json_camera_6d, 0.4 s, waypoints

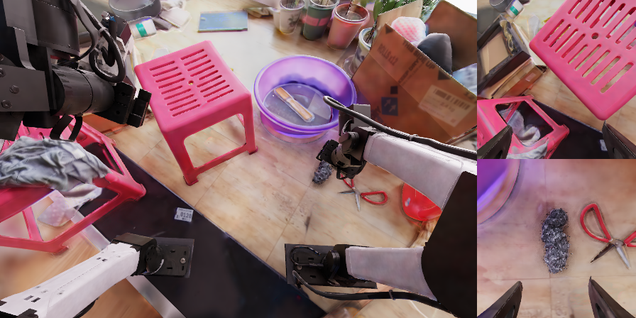R 301 13 615, 22 19 96, 80 53 -29, 65. L -231 -126 380, -11 -29 95, 91 35 21, 91. Camera 695, -3 -44 -90
{"right": {"position": [0.301, 0.013, 0.615], "rotation": [0.560, -0.828, 0.031, 0.798, 0.529, -0.289], "gripper": 0.065}, "left": {"position": [-0.231, -0.126, 0.380], "rotation": [0.398, -0.890, -0.222, 0.910, 0.354, 0.213], "gripper": 0.091}}

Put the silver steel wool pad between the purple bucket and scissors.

{"done": true}
